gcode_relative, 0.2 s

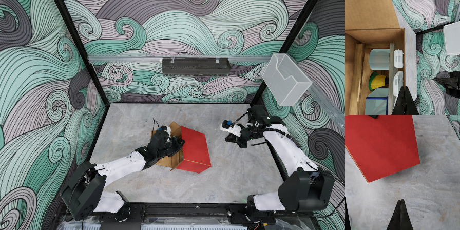R 296 -206 208, 24 54 -81, 94 -33 6, 0. L 294 21 181, 58 -68 -45, 4 -54 84, 3. Camera -122 68 884, 65 1 -76, 1 -100 0

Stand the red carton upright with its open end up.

T1 G91 G1 X-4.9 Y-2.9 Z8.3 A6.6 B-1.0 C-4.3 S0.0
T2 G91 G1 X-1.5 Y4.3 Z7.0 A6.6 B0.1 C-0.6 S0.0
